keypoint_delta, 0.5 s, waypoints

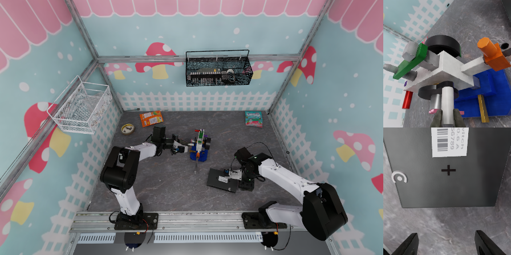R 271 827 290, 0 100 -1, 26 0 97, 62. L -20 757 490, 92 34 20, -12 73 -68, 12. Camera 876, 0 78 63, 100 0 0

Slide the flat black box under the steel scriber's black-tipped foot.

R501500500500500503498500495 L499519504501495505498513491
